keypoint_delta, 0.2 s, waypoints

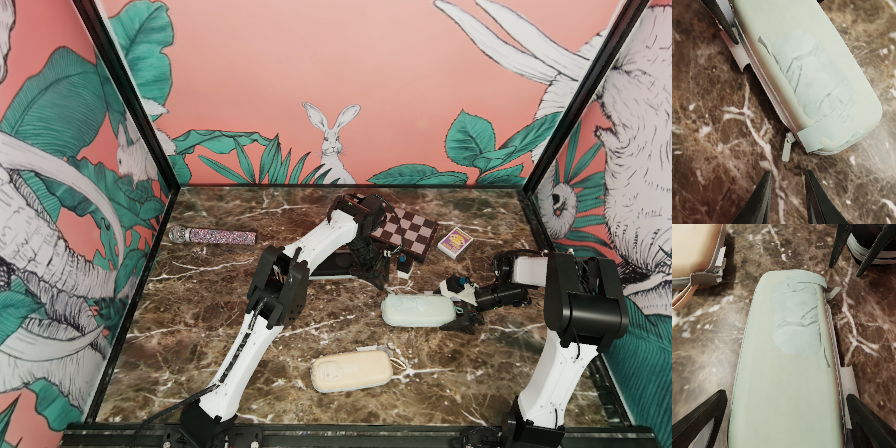R 267 867 429, -82 58 2, 3 1 100, 92. L 123 849 496, 47 84 -26, -49 0 -87, 26. Camera 895, 0 78 63, 100 0 0

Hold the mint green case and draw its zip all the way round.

R499502499500501496501501505 L510518496503500504497500496
